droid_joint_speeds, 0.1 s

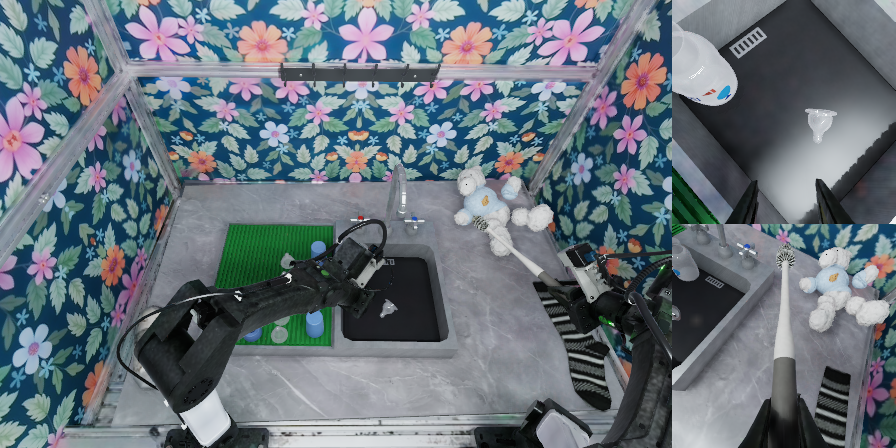R joints -42 50 53 -58 -42 -59, 231 -354 239, 74 23 -64, 44 -88 20, 19. L joints -44 95 60 -22 3 -4, 291 15 97, 34 -41 -85, -67 -74 8, 40. Camera -116 86 856, 63 -2 -77, -1 -100 1

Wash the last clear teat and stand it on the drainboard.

[0.00, 0.00, 0.00, 0.00, 0.00, 0.00, 1.00, -0.16, 0.09, -0.26, 0.54, -0.05, -0.03, 0.57]
